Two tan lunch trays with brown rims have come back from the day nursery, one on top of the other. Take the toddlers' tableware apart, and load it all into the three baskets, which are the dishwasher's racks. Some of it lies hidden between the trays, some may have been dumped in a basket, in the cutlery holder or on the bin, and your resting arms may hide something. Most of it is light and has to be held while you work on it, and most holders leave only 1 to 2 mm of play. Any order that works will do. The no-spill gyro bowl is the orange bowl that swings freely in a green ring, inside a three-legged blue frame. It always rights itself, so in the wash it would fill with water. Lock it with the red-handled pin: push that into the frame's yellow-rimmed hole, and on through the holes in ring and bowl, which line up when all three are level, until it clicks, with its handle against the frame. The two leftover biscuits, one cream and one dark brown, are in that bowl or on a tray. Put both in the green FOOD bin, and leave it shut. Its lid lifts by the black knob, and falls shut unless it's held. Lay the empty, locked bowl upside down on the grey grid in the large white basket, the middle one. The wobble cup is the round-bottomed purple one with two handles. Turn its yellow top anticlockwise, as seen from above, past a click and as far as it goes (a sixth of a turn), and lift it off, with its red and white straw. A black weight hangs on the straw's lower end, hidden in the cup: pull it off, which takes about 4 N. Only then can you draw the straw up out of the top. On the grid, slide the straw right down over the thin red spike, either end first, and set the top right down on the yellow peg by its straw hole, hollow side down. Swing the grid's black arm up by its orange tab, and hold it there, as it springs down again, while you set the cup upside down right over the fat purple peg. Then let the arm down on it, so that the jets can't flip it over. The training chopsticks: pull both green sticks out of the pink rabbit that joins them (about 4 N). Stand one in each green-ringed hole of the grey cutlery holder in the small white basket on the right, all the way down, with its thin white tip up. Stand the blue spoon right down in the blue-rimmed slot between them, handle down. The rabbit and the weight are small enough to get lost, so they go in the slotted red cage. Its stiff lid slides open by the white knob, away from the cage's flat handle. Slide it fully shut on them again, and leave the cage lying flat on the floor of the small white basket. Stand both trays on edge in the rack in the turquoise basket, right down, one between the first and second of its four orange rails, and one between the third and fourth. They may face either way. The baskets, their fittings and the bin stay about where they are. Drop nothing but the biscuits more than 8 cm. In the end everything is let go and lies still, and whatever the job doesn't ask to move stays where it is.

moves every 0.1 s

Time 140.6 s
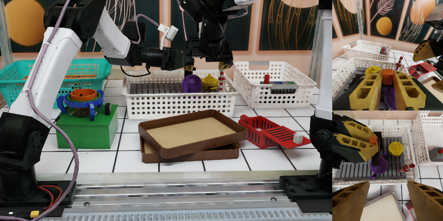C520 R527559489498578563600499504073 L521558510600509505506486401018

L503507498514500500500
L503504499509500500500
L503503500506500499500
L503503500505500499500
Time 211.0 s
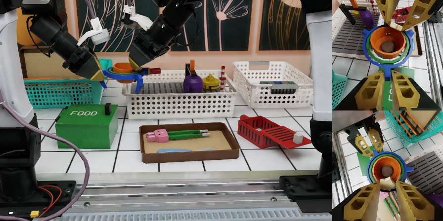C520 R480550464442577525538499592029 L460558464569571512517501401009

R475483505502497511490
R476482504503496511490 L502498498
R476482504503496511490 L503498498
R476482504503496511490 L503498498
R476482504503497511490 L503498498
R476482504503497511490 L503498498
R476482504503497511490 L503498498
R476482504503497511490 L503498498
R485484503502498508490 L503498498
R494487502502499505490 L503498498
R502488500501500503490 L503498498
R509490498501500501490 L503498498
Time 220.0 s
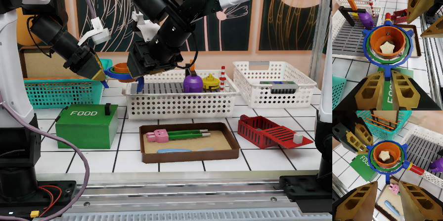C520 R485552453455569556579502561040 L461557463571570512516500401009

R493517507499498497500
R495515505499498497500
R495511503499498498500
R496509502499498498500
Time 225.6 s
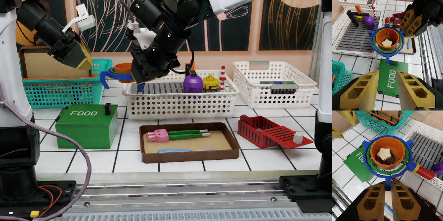C520 R485557456457573553575496566009 L453550462571569511516500401031

R527490502499461476492
R530489499498452474492
R530493494497445474492 L501508499493489510500
R531499489496441474492 L503516497486478520500
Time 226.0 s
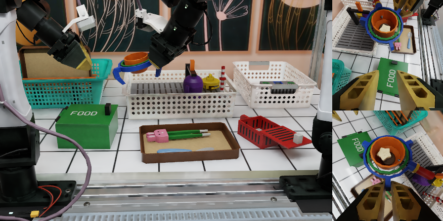C520 R495549463458581541545479587009 L453551462568573511520496402031

R532500486496438478492 L506521494483466526500
R531502484495436482492 L507523491484457529500
R531504484495435487492 L503523493489447526500
R529506485494436492492 L500523498495441523500
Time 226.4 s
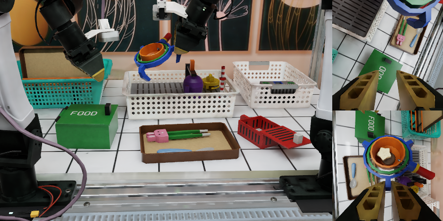C520 R507541467456587524492470595009 L459558456542590513551488415031

R523511485492445496492 L499522502502436517500
R516512484490454499492 L499519505509434513500
R505514479489468501492 L500516507516434506500
R497515477487478502492 L501513508521436500500
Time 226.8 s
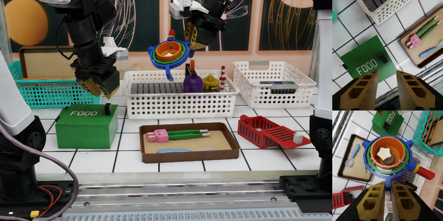C520 R515540469455589511457468584009 L462567450516595527588499452031

R493516476486486502492 L500508510523446496500
R492515479486491501492 L500502512523456494500
R492515482486494501492 L498495516520469494500
R492515484486495501492 L497492516516479495500
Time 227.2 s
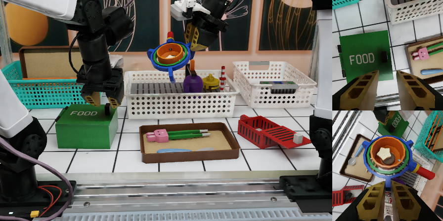C520 R515540467454589507452469582009 L464571448504592540599502484031

R492513485488496502492 L497490515513487496500
R494507487491497502492 L498491512511492498500
R495501490494498503492 L498492510510495499500
R497500493496499502492 L498492509510496499500
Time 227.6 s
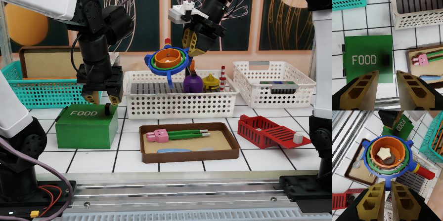C520 R513543464453588497450476583009 L463570450502589545600501494031

R498501496 L499494508508497499500
R499502498 L499496506506499500500
R500502500 L500498504503500500500
R501502501
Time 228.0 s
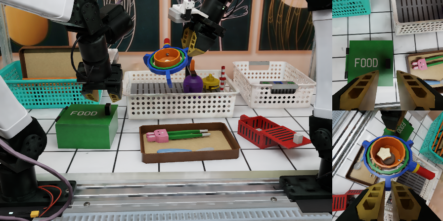C520 R513543464452588496449477583009 L463569452502586550600500496031

R501502501
R501502501
R500502500
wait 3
R501502501
R501502501
hold
hold
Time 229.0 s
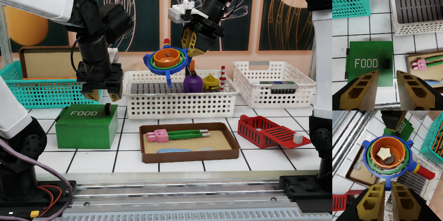C520 R513543464452588496449477583009 L463568452502586551600500496031

hold
hold
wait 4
L501506503
L501512507500501499500
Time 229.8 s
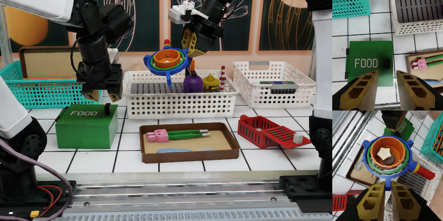C520 R513544464453588495449477583009 L463569452502586551600500495031

L502511508
L503511510
L504510513
L503513513501500500500
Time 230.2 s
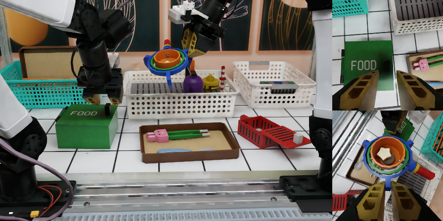C520 R513544464453588495449477583009 L463572453503586551600500493031

L502511510
L502509510
L501509510
L501511510
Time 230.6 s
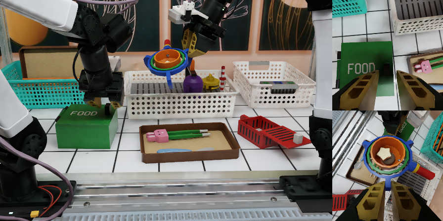C520 R513544464453588496449477583009 L463574454503586551600500493031

L500513509
L501510509
L501507508
L502505507
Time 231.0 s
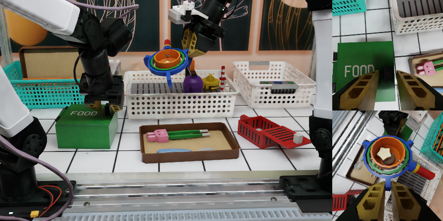C520 R513544464453588496449477583009 L463576455503586551600501493031

L501504506
L501505505
L500505505
L500504504
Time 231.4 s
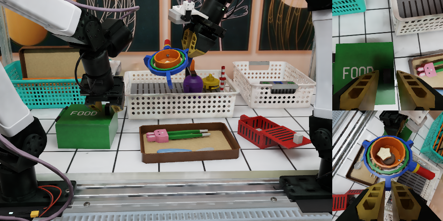C520 R513544464453588496449477583009 L463577456503586551600500493031

L500501503
hold
hold
hold
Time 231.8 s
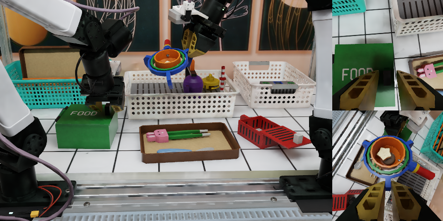C520 R513544464453588496449477583009 L463577457503586552600500493031

hold
L500500500499500500477
L500500500499500500477
L500500500499500500488
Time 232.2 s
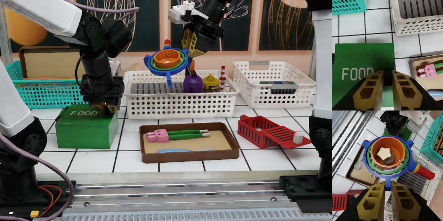C520 R513544464453588496449477583009 L463577457503586551600500494012

hold
L501496499499501496500
L501492499499501493500
L501489499499501490505
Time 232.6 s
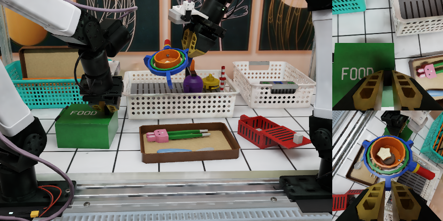C520 R513544464453588496449477583009 L463577457505586551600498494012

L500485499499501487500
L500484498499501486500
L501484497499502486500
L501484496499502485500
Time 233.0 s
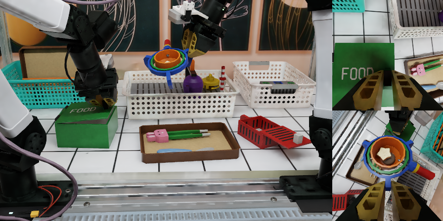C520 R513544464453588496449477583009 L462573458516585550599485494012

L500482495498503483500
L498478495498503479500
L497476494498504476500
L495475493498504474500
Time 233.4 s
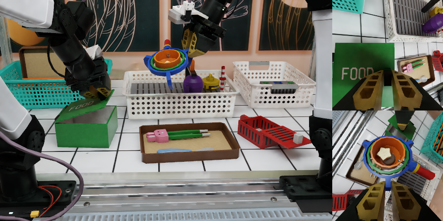C520 R513544464453588496449477583009 L460568458531581549594467495012

L494476493498504474500
L493477492498505474500
L493478492498505475500
L491479492498505475500
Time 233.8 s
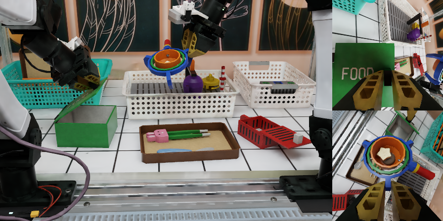C520 R513544464453588496449477583009 L456561458552570549582442496012

L490480492498505475500
L489482492498506475500
L488483492499505475500
L487485492499505475500
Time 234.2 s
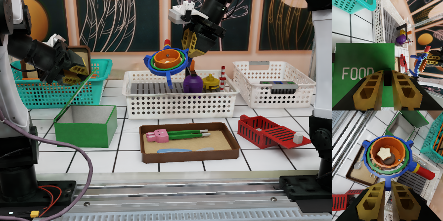C520 R513544464453588496449477583009 L449555459570552548561421496012

L486486492499504475500
L492491492499504483500
L493493492499504485500
L494494492499504486500
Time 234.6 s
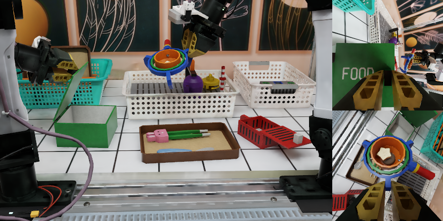C520 R513544464453588496449477583009 L444552459580537547544410497012

L492493493500503485500
L496495492500503490500
L498497493500502492500
L499498493499502494500
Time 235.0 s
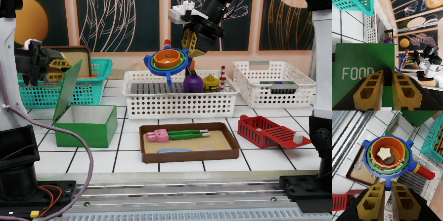C520 R513544464453588496449477583009 L441551459584528547533406497012

L497499495499502493500
L496499495498502493500
L496499495498501493500
L498500495499501495500
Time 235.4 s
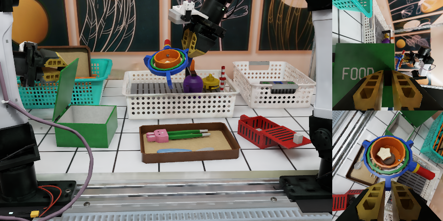C520 R513544464453588496449477583009 L439550459585522547526404498012

L500500495499501497500
L502501495
L502501495
L502501495
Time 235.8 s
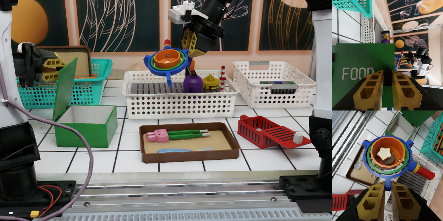C520 R513544464453588496449477583009 L438550459586520547524403497012

L503501495
L503501496
L503502496
L503502496
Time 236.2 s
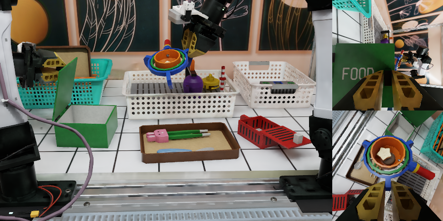C520 R513544464453588496449477583009 L438550459586520547524403496012

L502502497497502500500
L502502497497501500500
L502502498497501500500
L502502497
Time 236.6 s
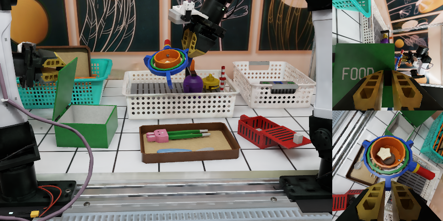C520 R513544464453588496449477583009 L438550459586519547524403496012

L502502497
R486502504504500497492 L502502497
R472504508507500495492 L502502497
R467504510509500494492 L502501498
R460499515513501496492 L501501498
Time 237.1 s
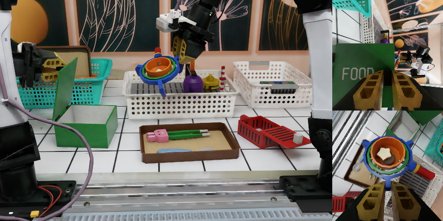C520 R507548463460591495446480582009 L438550459586519547524403496012

R459494520516503497492 L501501498
R460492522516504499492 L501501498
R457493522518505499492 L501501498
R457494522519506499492 L501501498
